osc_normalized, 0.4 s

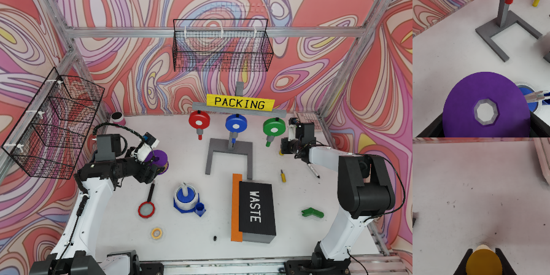R 485 -301 78, 71 0 -71, 0 -100 0, 24. L 311 237 212, 56 -51 -66, -68 -74 0, 77. Camera -114 67 872, 63 -1 -78, -2 -100 0

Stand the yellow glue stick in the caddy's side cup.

[0.069, 0.004, 0.234, -0.001, -0.081, -0.002, 1.00, -0.001, 0.003, 0.002, 0.000, -0.008, 0.006, 0.24]
